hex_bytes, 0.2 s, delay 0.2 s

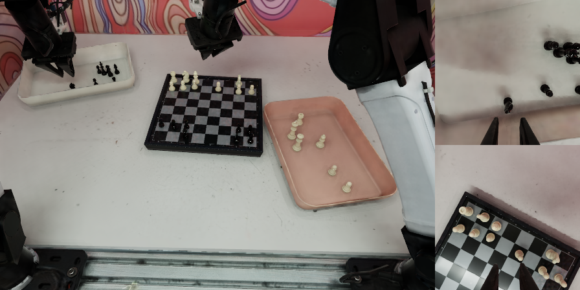R -21 363 587, -17 90 41, 92 0 38, 20. L -364 419 599, -3 97 24, 99 0 12, 19. Camera 483, 0 75 66, 100 0 0

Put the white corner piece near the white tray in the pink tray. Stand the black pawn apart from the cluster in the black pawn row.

7FE6C99507888FA89BCA482E8CF8BA7EA7FB865CDC
